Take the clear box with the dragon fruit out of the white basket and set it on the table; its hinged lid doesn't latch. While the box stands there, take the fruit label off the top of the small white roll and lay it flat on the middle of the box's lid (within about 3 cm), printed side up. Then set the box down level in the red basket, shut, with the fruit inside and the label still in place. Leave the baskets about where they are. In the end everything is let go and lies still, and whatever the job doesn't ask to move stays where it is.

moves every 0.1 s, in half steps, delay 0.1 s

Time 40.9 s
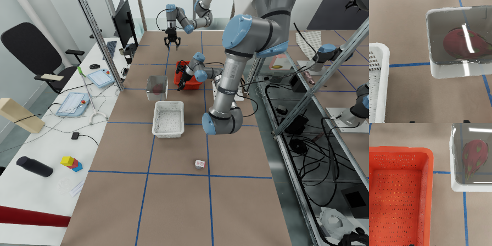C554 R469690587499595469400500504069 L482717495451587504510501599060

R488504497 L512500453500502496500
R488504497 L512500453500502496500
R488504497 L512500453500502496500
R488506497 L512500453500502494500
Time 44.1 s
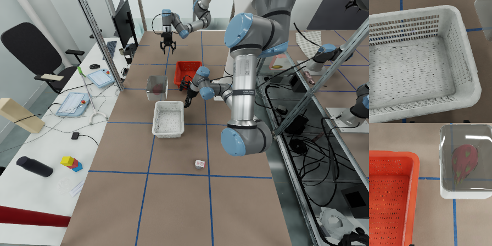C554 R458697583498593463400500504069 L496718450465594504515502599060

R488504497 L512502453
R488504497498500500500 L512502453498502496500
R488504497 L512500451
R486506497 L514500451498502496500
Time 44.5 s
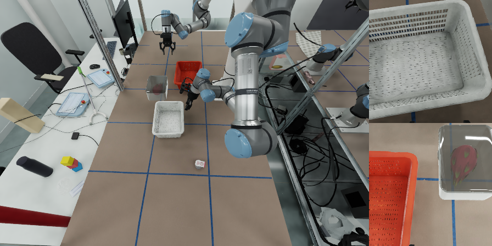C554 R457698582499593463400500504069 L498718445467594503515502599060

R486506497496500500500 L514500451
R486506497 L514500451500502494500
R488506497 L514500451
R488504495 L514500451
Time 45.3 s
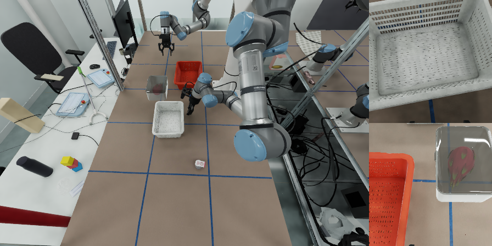C554 R455700581499592461400500504069 L501718433470595503516502599060

R488506497 L514500451500500494500
R488506497 L514502449
R488506497496500500500 L514502449498502494500
R488506495 L514502449
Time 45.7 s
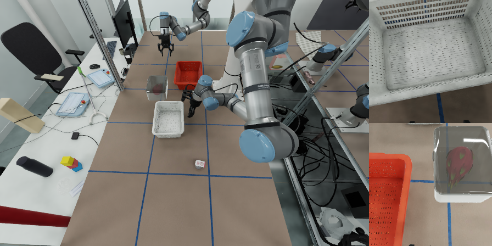C554 R453701581498592460400500504069 L503718428472596504517501599060

R488504497 L512502451
R488504497 L512502451498502496500
R486504497 L514502451
R486504497 L514504449498500494500
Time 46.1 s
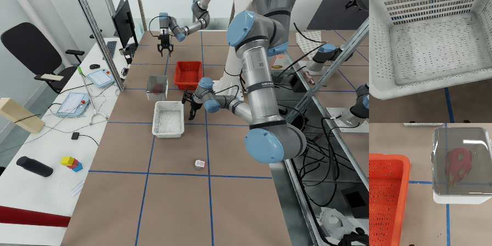C554 R452701580499591459400500504069 L505718422474596503518502598060

R486506495 L514504449
R488506495498500500500 L514504447
R488506495 L514504447500500494500
R488506497 L514502447
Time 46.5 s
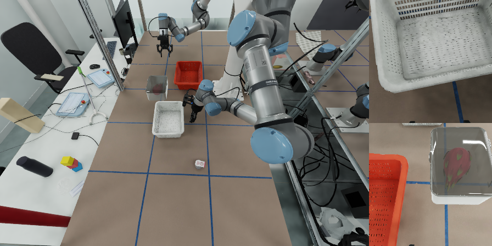C554 R451702580499591459400500504069 L507718417476597503518502598060

R488504497 L514502449
R488504497498500500500 L514502449500502496500
R488504497 L514502449
R488506497 L514504449498502496500
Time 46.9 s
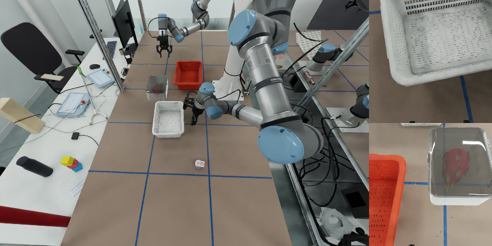C554 R450703579499591458400500504069 L508718411478597503518501598060

R488506497496502500500 L514504449498502494500
R486506497 L516504449498502494500
R486506495 L516502449
R486504495 L516502449
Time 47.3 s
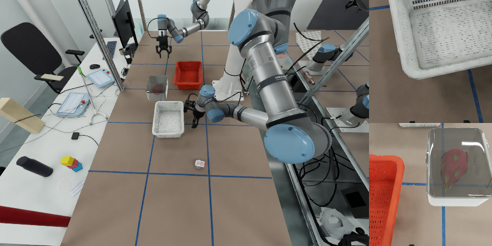C554 R448704579499590457400500504069 L510719405479598503519501598060

R488504495 L514502449498500496500
R488504497 L514502449498500496500
R488504497 L514502449500500494500
R488506497498500500500 L514502449
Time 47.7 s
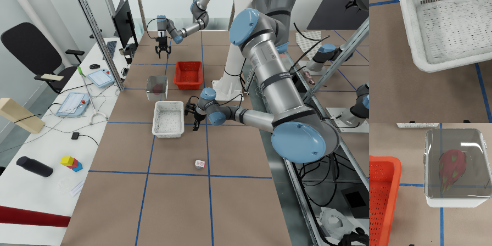C554 R447705578498590457400500505069 L512719400481598502520501598060

R488506497 L514504449500502494500
R488506497 L516504447
R486506497 L516504447
R486504497498500502500 L516502447498502496500
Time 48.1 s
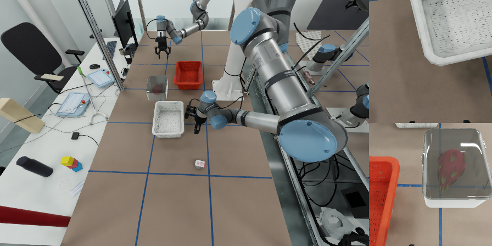C554 R446706578499590456400501505069 L513719394483599503520501598060

R488504497 L514502449
R488504495496500500500 L514502449498500494500
R488504495 L514502449
R488506495 L514502449498500494500
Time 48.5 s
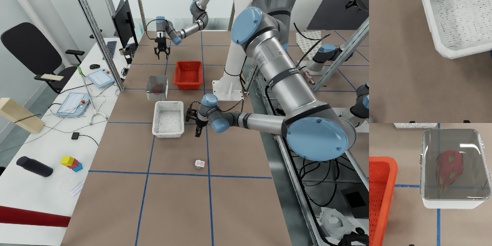C554 R445707577498590456400500504069 L515719389485599502521501598060

R486506497 L516502449
R486506497 L516502449500502494500
R486504497 L516502447
R486504497498500502500 L516502447
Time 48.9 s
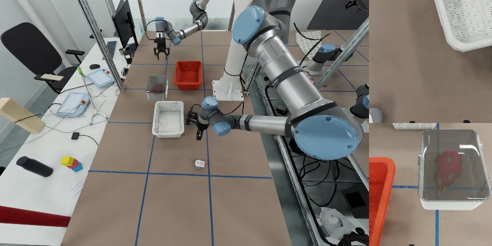C554 R443708577499589455400501504069 L517719383487599502521501598060

R488504497 L516502449500502496500
R488504497 L516502449498500496500
R488506497 L516504449498500494500
R488506495498500500500 L516504449
